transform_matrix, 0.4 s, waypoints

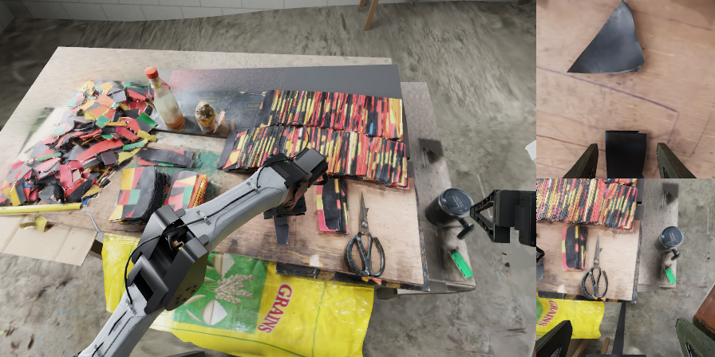R 280 -350 314, 47 2 -88, 1 -100 -2, 92. L 396 -16 20, 18 4 -98, 18 -98 -1, 53. Camera 100 0 700, 49 3 -87, 6 -100 0
right matrix: 0.881 0.009 0.473 0.280 -0.002 -1.000 0.022 -0.350 0.473 -0.020 -0.881 0.314; gripper: 0.092
left matrix: 0.968 0.175 0.180 0.396 0.171 -0.985 0.038 -0.016 0.184 -0.006 -0.983 0.020; gripper: 0.053

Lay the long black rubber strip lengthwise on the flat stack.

right matrix: 0.880 0.009 0.474 0.280 -0.001 -1.000 0.021 -0.350 0.474 -0.019 -0.880 0.314
left matrix: 0.968 0.174 0.179 0.379 0.169 -0.985 0.039 -0.018 0.183 -0.007 -0.983 0.040; gripper: 0.054
